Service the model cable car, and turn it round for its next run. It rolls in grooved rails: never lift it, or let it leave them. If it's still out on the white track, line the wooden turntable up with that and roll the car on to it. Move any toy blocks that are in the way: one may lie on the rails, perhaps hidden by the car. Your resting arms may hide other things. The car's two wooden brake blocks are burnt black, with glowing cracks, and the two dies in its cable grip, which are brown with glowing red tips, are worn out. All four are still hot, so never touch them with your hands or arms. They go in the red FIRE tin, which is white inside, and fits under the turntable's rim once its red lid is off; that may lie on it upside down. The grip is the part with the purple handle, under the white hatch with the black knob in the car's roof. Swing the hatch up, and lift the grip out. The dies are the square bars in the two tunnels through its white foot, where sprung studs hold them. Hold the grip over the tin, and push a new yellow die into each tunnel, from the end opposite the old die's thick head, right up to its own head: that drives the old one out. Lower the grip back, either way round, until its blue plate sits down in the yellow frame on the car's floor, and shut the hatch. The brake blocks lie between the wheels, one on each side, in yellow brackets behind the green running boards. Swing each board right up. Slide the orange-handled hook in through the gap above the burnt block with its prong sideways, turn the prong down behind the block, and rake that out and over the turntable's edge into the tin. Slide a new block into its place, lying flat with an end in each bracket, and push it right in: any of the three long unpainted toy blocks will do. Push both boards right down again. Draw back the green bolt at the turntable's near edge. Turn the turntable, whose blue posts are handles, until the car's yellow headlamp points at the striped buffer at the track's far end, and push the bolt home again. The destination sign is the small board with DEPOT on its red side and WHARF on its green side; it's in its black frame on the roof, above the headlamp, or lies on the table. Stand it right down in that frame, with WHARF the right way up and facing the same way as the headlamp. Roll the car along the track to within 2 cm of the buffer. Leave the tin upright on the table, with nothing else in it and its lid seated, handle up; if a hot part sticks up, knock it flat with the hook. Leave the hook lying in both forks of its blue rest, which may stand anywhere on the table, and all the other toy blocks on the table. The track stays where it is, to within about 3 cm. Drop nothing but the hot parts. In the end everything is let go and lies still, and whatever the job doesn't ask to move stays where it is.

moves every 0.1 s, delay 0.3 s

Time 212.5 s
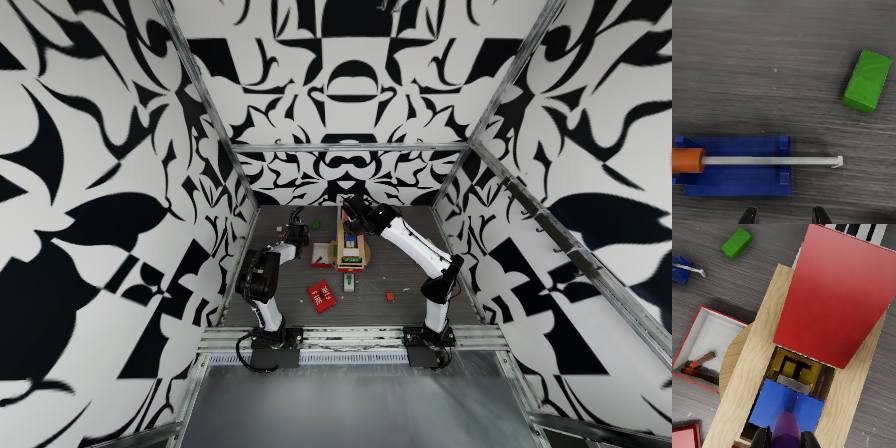C553 R515660367479584550592500539014 L451709391493567574599499510026

R502493493501498504490
R502490493501498504490
R502487493501497504490
R502485493501498504490
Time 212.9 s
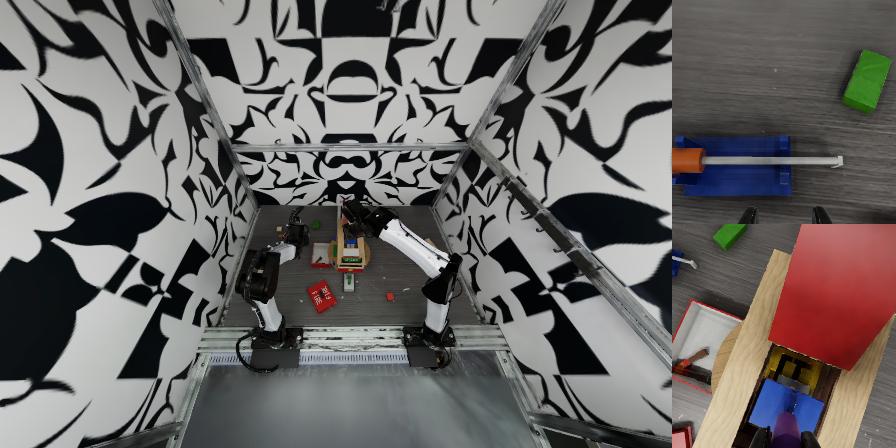C553 R515666368480585549592499539014 L451709391493567574599499510026

R502485493501498504490
R502485492501498503490
R502485492501497503490
R502485492501497503490
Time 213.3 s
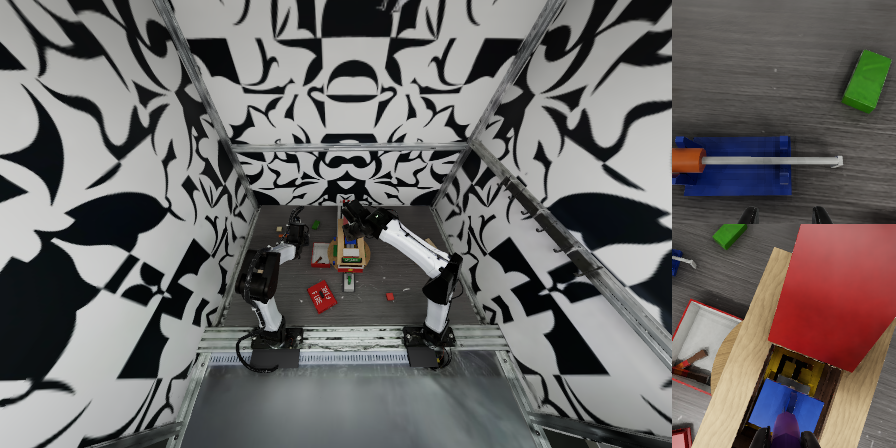C553 R515666368480585549592499539014 L451709391493567574599499510026

R502487493501498503490
R502492495
R501500497
R500505499
R499506500
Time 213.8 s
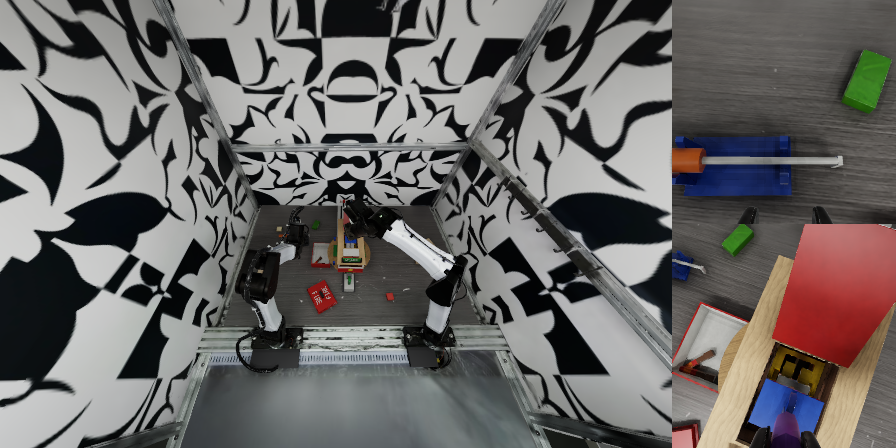C553 R516662366476583550592502540014 L451709391493567574599499510026

R499504501
R499503501
R499503501
R499503501
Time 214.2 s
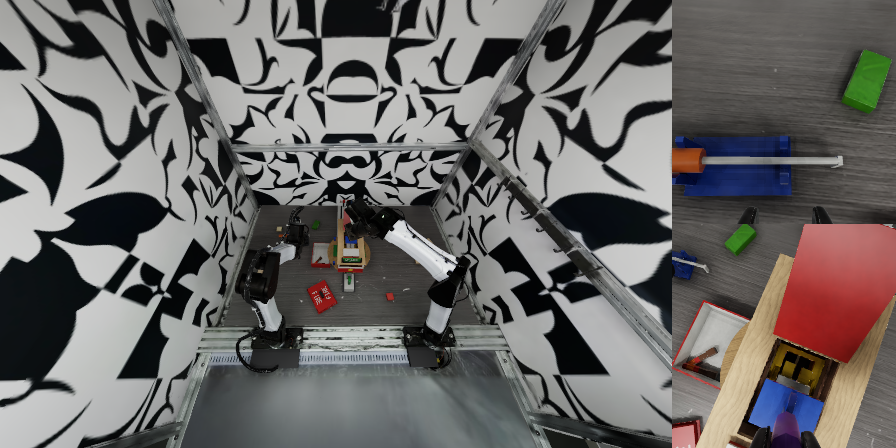C553 R516662366476583550591502541014 L451709391493567574599499510026

R499503501
R499503501
R499503501
R498504500
R496505500500499499490
R496506500
R497508500
R497508501
R496506502501499500490
R496505502
R497507502
R498507500
R499504500501500501490
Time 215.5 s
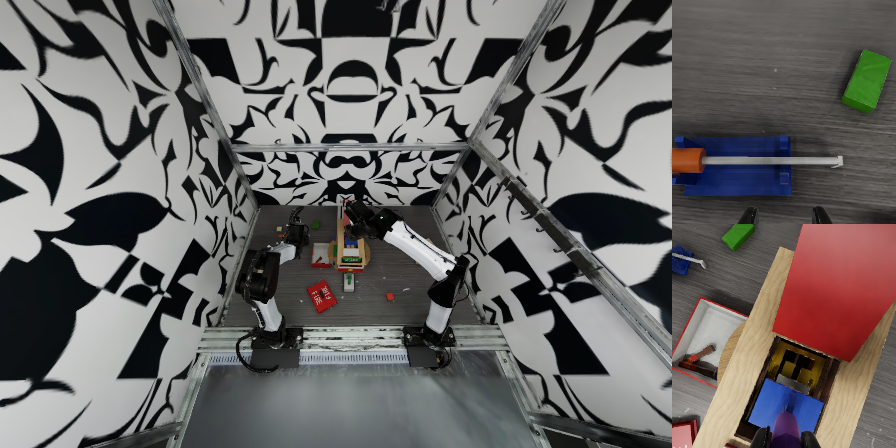C553 R516664366477584549591501541014 L451709391493567574599499510026

R499499500
R499495500
R500495499
R500493499
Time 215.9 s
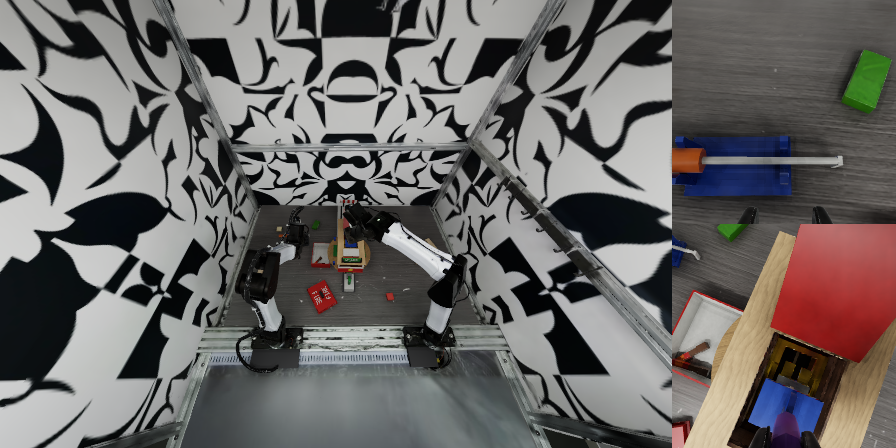C553 R516668366478585548591501541014 L451709391493567574599499510026

R500492499
R500492499
R500492499
R500492498
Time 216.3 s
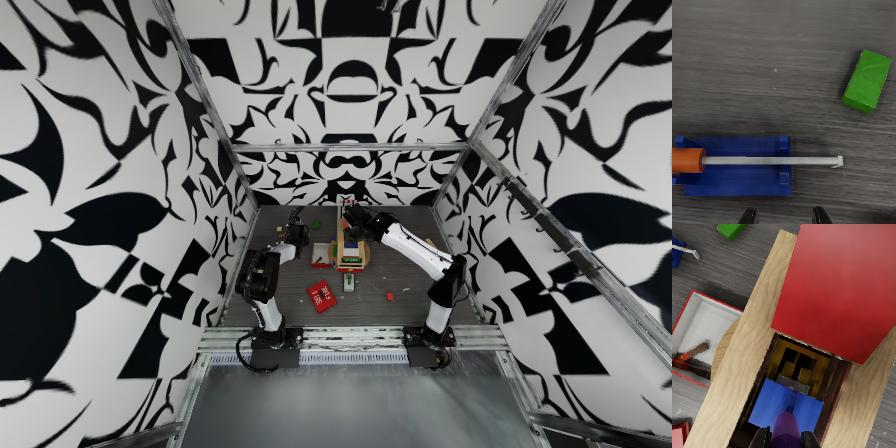C553 R516669366478585548591501541014 L451709391493567574599499510026

R501492498
R501492498
R500495499
hold
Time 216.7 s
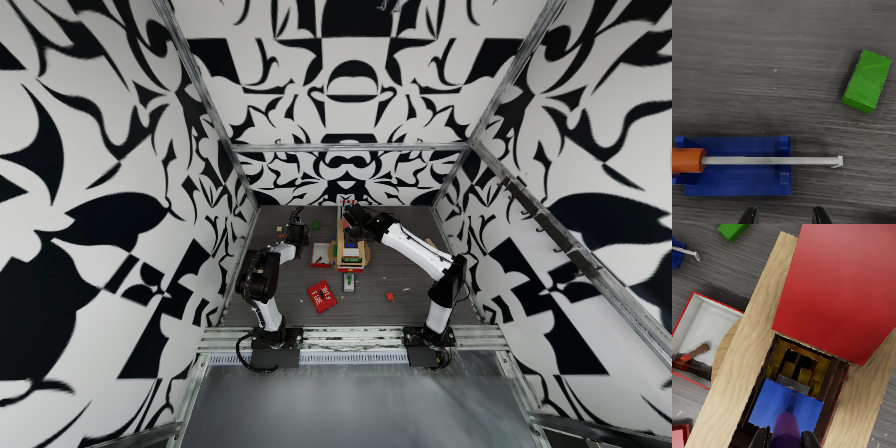C553 R515669366477584548591501541014 L451709391493567574599499510026

hold
R499502500
hold
hold
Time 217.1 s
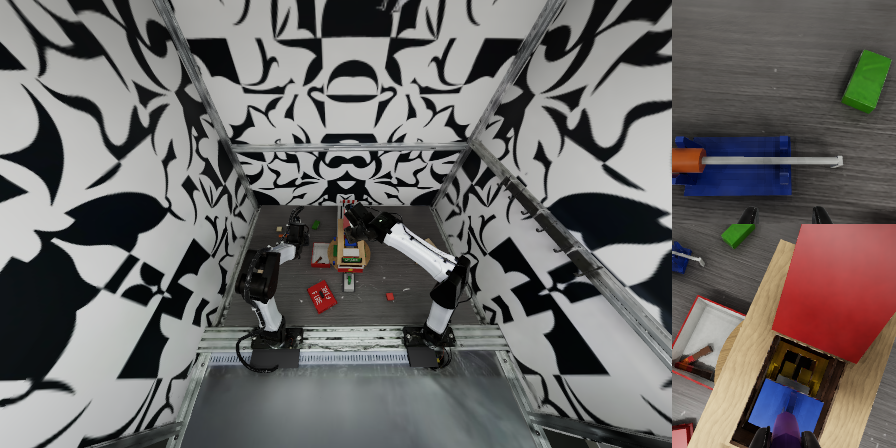C553 R516667366476583550591502542014 L451709391493567574599499510026

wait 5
R501502503
R502503505500501499490
R502504505
R502506505
R502508504
R503509503
R503507502
R503504502
R502501503
R503501503
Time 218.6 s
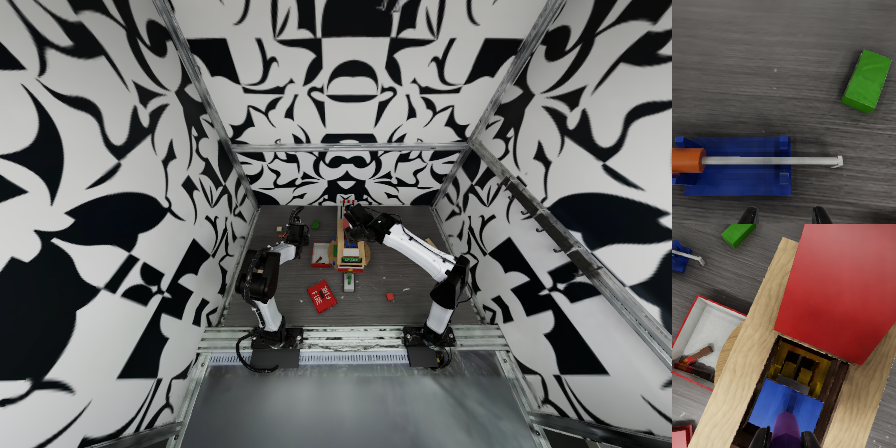C553 R515668366476584549591502542014 L451709391493567574599499510026

R503501502
R503501502
R503502502
R503501502
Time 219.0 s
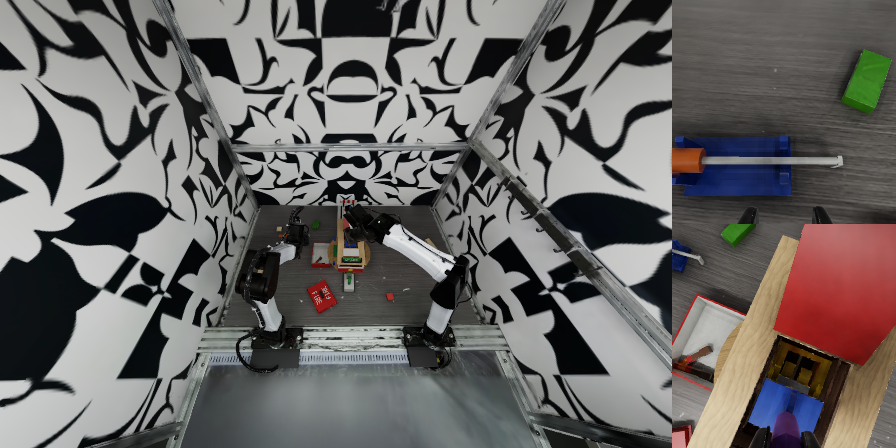C553 R515669366476584549591502542014 L451709391493567574599499510026

R502501502
R502500501
hold
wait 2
R497501500
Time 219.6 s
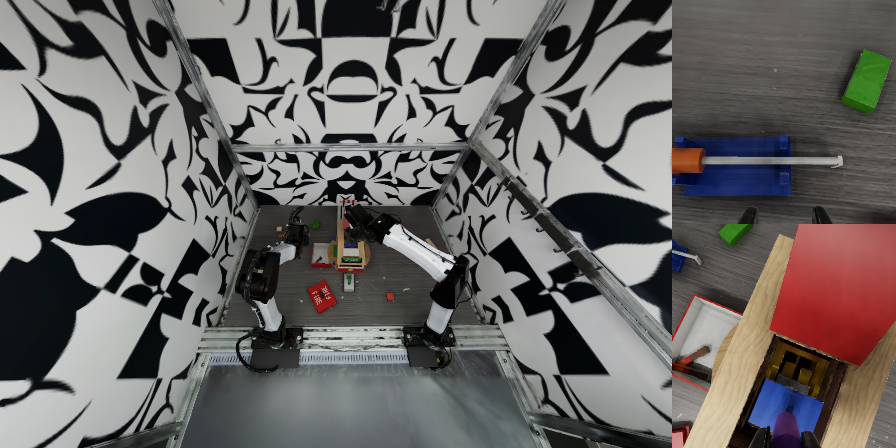C553 R516669366477584550591501541014 L451709391493567574599499510026

R494503500501499501490
R494507500
R495510500
R496511500
R496509500
R496508500
R496507499
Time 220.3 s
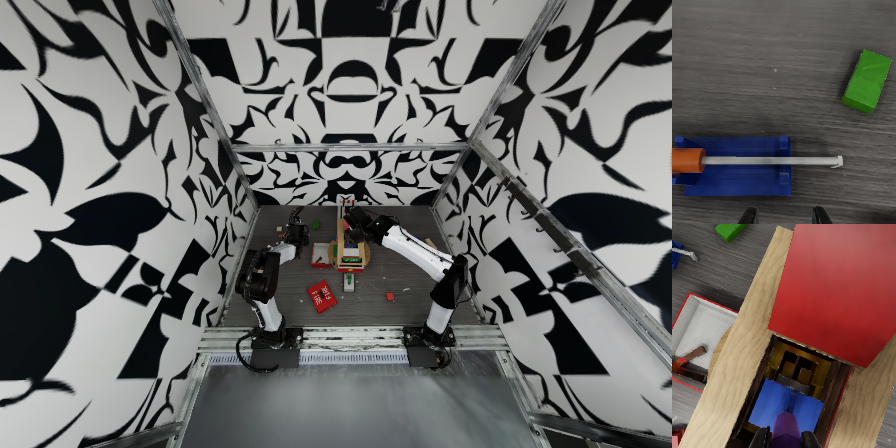C553 R516673366477584549591501541014 L451709391493567574599499510026

R498506501
R499504503502500502490
R500501504
R500498505
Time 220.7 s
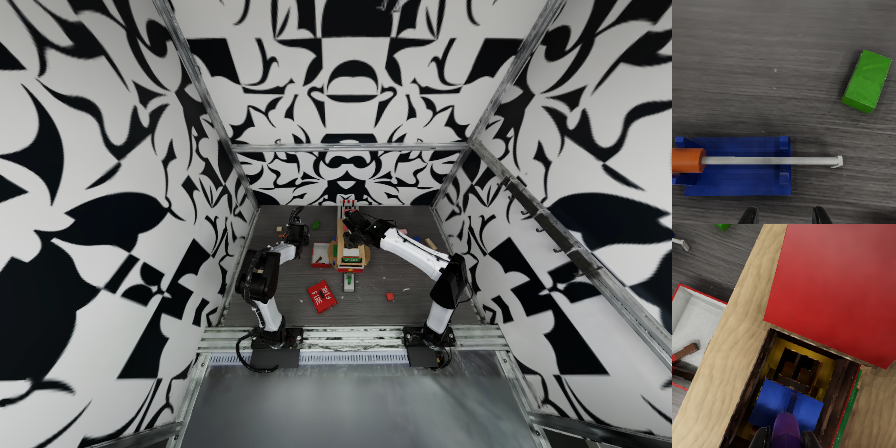C553 R516678366478585549591500541014 L451709391493567574599499510026

R500497504501500502490
R500497502
R498496500
R498496500
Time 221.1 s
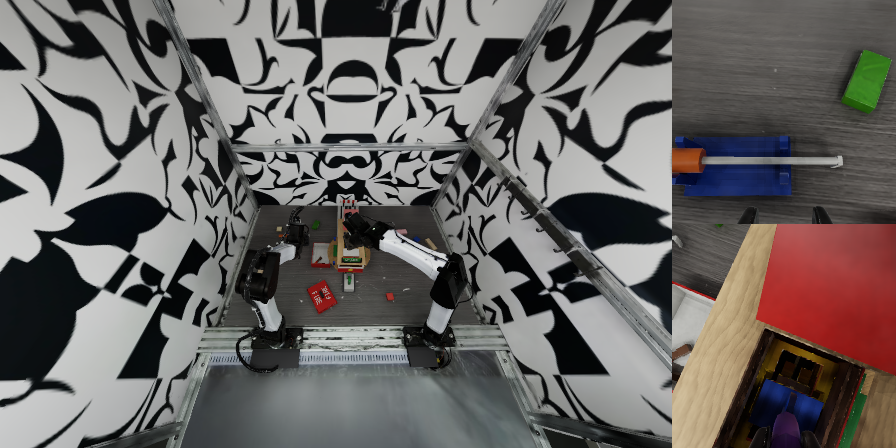C553 R516681367478584549591500541014 L451709391493567574599499510026

R498496499
R498496499
R498496499
R498497499
